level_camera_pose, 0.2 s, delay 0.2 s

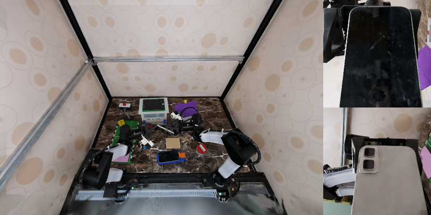R 36 661 382, -99 -2 -12, -4 98 19, 94. L -40 670 393, 95 -3 32, -2 99 17, 71. Camera 887, 0 76 64, 100 0 0
R509665346401498488496598519094 L490667348595497532498599517071

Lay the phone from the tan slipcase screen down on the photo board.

R508668346401499488497598517085 L490667348595497532498599517060
